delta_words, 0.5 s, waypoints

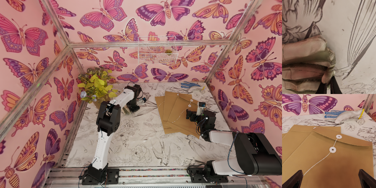R 380 723 432, 5 43 90, 100 4 -7, 95. L -75 773 465, -4 100 0, 54 3 -84, 8. Camera 800, -1 77 64, 100 1 0

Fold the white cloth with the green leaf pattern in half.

R right 0 L right 40 up 50 near 70 tipaway 1 ccw 1 tipright 1 close 8
